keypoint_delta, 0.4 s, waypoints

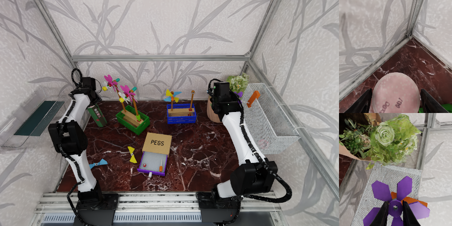R 326 524 533, 66 41 63, 31 -91 26, 21. L -510 658 646, -51 72 47, 67 0 74, 67. Camera 878, 0 76 65, 100 0 0

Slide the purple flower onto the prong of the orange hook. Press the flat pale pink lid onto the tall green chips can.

R501500502509480503496518492 L503521496482515455535511516
